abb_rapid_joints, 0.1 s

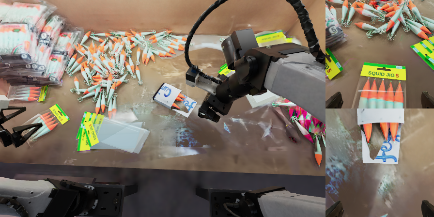R joints 14 88 60 -50 -13 -46, 286 -124 94, 14 26 -95, 87 -49 -1, 92. L joints 69 115 71 -66 53 115, 228 449 74, 67 -49 -56, -58 -81 2, 92. Camera 56 -1 549, 42 4 -91, 4 -100 -2
T_ROB_R: MoveAbsJ [13.6,88.4,59.5,-49.7,-12.9,-46.0], vmax, fine, tool0;
T_ROB_R: g_MoveTo 92.5;
T_ROB_L: MoveAbsJ [69.2,115.3,70.5,-66.3,53.1,114.6], vmax, fine, tool0;
T_ROB_L: g_MoveTo 92.2;

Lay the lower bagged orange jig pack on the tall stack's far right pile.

T_ROB_R: g_MoveTo 93.2;
T_ROB_L: MoveAbsJ [68.6,119.2,68.7,-61.4,52.9,115.3], vmax, fine, tool0;
T_ROB_L: g_MoveTo 92.8;
